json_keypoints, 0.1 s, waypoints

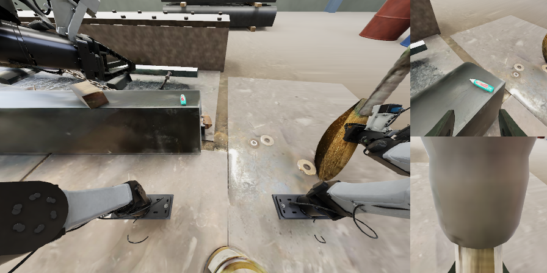R 272 -540 245, 87 -35 -33, -34 -94 10, 26. L 278 271 480, 64 -65 -42, -71 -71 2, 49. Camera -47 69 602, 60 0 -80, 0 -100 0
{"right": {"points": [166.7, -497.9, 284.7, 279.4, -518.9, 242.4, 263.9, -561.8, 247.2]}, "left": {"points": [201.6, 348.8, 530.1, 253.8, 246.8, 480.6, 302.3, 295.3, 479.3]}}

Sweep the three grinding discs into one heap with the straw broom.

{"right": {"points": [177.3, -461.7, 277.3, 283.4, -498.5, 233.9, 275.6, -516.9, 234.9]}, "left": {"points": [201.3, 348.6, 529.6, 254.3, 247.1, 480.2, 302.0, 295.0, 479.2]}}
